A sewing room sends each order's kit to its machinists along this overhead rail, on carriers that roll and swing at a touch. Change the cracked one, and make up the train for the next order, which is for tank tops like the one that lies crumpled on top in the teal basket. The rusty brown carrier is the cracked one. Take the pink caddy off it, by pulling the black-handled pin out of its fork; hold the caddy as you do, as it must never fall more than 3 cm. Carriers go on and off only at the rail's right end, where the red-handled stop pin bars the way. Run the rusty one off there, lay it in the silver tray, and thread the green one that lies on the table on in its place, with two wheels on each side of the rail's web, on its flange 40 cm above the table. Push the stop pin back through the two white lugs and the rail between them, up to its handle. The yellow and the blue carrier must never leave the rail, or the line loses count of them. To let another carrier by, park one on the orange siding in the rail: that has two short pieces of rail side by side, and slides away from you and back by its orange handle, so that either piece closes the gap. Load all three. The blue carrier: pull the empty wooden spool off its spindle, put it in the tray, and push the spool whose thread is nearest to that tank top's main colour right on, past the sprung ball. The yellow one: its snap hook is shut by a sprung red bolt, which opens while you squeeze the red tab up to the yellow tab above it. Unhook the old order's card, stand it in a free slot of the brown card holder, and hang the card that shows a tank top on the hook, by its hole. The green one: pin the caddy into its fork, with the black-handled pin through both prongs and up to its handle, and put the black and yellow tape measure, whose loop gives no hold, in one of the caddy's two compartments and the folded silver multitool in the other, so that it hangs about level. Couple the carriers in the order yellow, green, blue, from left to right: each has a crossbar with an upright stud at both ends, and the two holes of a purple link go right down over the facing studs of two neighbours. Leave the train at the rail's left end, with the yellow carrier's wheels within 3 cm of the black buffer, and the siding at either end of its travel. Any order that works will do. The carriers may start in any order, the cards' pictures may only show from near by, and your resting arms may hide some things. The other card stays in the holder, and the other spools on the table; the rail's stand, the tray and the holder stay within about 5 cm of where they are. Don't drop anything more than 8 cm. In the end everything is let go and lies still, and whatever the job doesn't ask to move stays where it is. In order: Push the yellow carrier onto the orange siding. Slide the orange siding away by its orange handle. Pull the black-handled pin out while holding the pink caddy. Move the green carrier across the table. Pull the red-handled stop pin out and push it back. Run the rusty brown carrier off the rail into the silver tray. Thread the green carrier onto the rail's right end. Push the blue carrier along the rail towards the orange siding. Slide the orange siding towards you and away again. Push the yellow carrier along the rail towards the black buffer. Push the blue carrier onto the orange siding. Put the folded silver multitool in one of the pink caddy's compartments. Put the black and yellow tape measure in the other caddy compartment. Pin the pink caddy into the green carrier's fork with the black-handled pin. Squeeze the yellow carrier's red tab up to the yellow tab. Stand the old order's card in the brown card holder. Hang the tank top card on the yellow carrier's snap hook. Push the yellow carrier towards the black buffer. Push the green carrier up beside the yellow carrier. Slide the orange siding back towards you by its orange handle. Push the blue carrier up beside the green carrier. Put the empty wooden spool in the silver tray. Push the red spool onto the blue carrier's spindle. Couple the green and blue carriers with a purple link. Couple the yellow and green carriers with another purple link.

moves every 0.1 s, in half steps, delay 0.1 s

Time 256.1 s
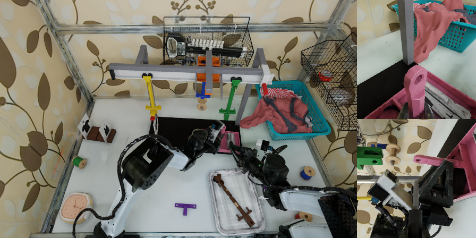C550 R542683366439511579509599493013 L542701393572526564567497426014

R477416516515490526490 L511434504516502488490
R487432528515492517490 L513444500514502487490
R489440532518494514490 L513454500512502488490
R492436529520494513490 L512466501511502490490
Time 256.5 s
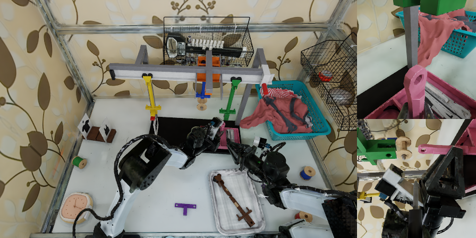C550 R540680367437509577503599490013 L542697394572523565567498426014

R491432522521494512490 L507476501507502492490
R493432517525496510490 L504488500
R491434513526496507490
R492438511524496508490
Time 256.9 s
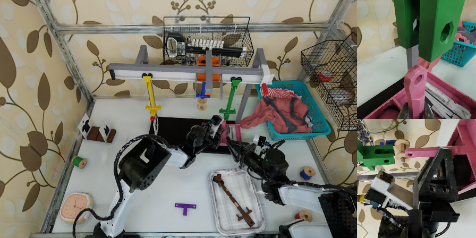C550 R540680369436510577502599489013 L543692395573517566567499426014

R492436511524496508490 L500506500
R492436511524496508490 L500506500
R492436511524496508490 L500506500
R492436511524496508490 L499506498
R494442510523496507490 L499506498
